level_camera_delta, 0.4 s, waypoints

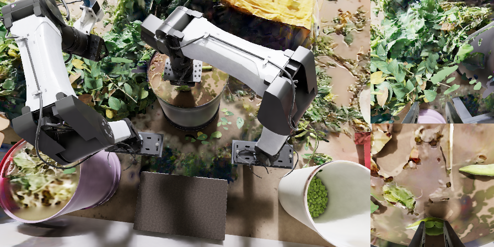R -29 585 271, 1 100 -1, 99 -1 -11, 25. L -287 534 360, 13 93 34, 93 0 -36, 36. Camera 923, -5 97 24, 100 5 0

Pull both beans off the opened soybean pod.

R500503499499414500496 L500500500500500500499
